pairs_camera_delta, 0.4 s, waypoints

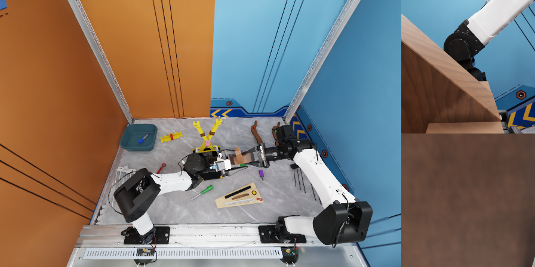R 200 109 733, -85 22 48, 20 97 -10, 43. L 165 101 638, 94 -20 -27, 18 98 -9, 57. Camera 876, -1 -64 -76

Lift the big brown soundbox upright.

R: position x=+0 y=+0 z=+1 rotation rx=+0.1 ry=+0.3 rz=-0.2 grip=-43 | L: position x=+1 y=+0 z=+2 rotation rx=-0.5 ry=-0.4 rz=+0.0 grip=+1
